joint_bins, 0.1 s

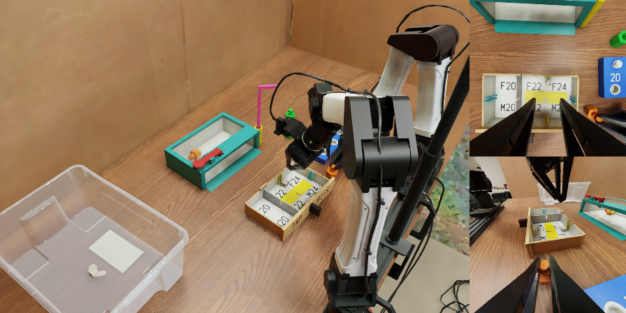R joints -15 106 21 -7 -76 -91, 210 -140 47, 26 93 -25, 96 -27 -1, 14. L joints -51 99 70 -43 -16 -45, 277 -14 111, 40 -5 -91, -7 -100 3, 36. Camera -44 666 779, 46 -60 -66, -79 -61 0

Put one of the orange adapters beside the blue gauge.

128 128 128 129 128 130 0 127 130 127 131 127 127 101
